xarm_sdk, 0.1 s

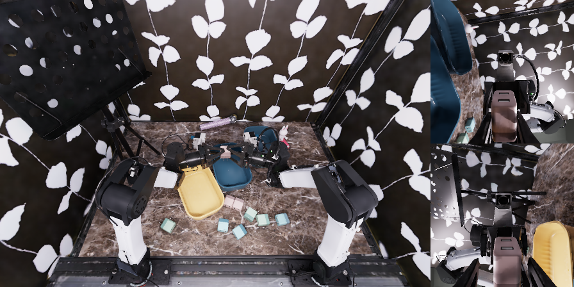R 381 -3 202, 25 97 3, 16 -1 -99, 55. L 380 30 197, 27 -96 4, -16 -1 99, 28. Camera -59 59 789, 64 -1 -77, 0 -100 1
right.set_servo_cartesian([380.9, -2.8, 201.9, -88.2, -8.9, -14.9])
right.set_gripper_position(495)
left.set_servo_cartesian([380.5, 30.4, 196.8, 87.9, -8.8, 15.7])
left.set_gripper_position(252)

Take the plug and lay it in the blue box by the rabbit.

right.set_servo_cartesian([381.3, -2.9, 201.7, -88.3, -9.1, -15.1])
right.set_gripper_position(490)
left.set_servo_cartesian([380.5, 30.4, 197.0, 87.8, -8.9, 15.7])
left.set_gripper_position(0)
